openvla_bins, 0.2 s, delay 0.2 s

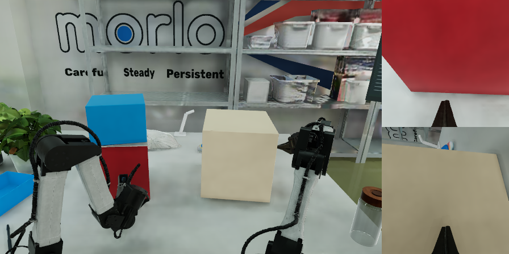R 384 85 1115, -68 9 72, 29 94 16, 0. L -262 271 963, -34 -7 94, 94 2 34, 0. Camera 638, 1 -94 -34

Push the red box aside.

128 128 128 128 129 127 0 128 129 127 128 128 129 0
